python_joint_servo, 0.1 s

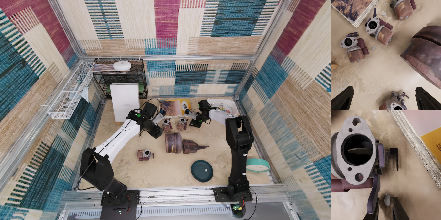R joints 12 123 88 -34 -22 -46, 456 -144 21, 23 44 -87, 88 -48 -1, 18. L joints -29 89 79 -53 4 17, 327 112 171, 34 -26 -90, -71 -70 -7, 86. Camera -111 54 895, 63 -1 -78, -3 -100 -1
right.servo_j([0.203, 2.149, 1.533, -0.591, -0.381, -0.796])
right.gripper.move(0.018)
left.servo_j([-0.505, 1.562, 1.377, -0.924, 0.066, 0.290])
left.gripper.move(0.086)

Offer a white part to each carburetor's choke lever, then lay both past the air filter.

right.servo_j([0.204, 2.138, 1.547, -0.620, -0.383, -0.787])
right.gripper.move(0.017)
left.servo_j([-0.389, 1.470, 1.242, -1.034, 0.217, 0.744])
left.gripper.move(0.087)
